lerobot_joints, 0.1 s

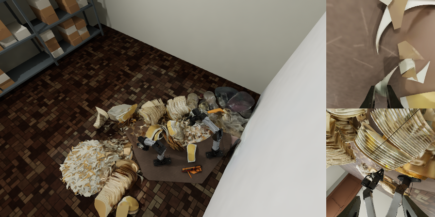R joints 30 104 109 -66 -34 88, 320 -15 291, 7 69 -72, -73 -45 -51, 61. L joints 43 88 47 -49 0 -25, 174 470 42, 1 -1 -100, 92 -38 1, 19. Camera -552 382 1973, 55 -8 -83, -15 -99 0
{"right_j1.pos": 30.0, "right_j2.pos": 103.7, "right_j3.pos": 109.3, "right_j4.pos": -66.0, "right_j5.pos": -34.0, "right_j6.pos": 88.3, "right_grip.pos": 67, "left_j1.pos": 43.0, "left_j2.pos": 88.2, "left_j3.pos": 47.5, "left_j4.pos": -49.4, "left_j5.pos": 0.5, "left_j6.pos": -24.7, "left_grip.pos": 20}

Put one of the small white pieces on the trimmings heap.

{"right_j1.pos": 30.0, "right_j2.pos": 103.7, "right_j3.pos": 109.3, "right_j4.pos": -66.0, "right_j5.pos": -34.0, "right_j6.pos": 88.3, "right_grip.pos": 67, "left_j1.pos": 42.8, "left_j2.pos": 87.0, "left_j3.pos": 49.0, "left_j4.pos": -50.5, "left_j5.pos": 0.0, "left_j6.pos": -24.8, "left_grip.pos": 14}
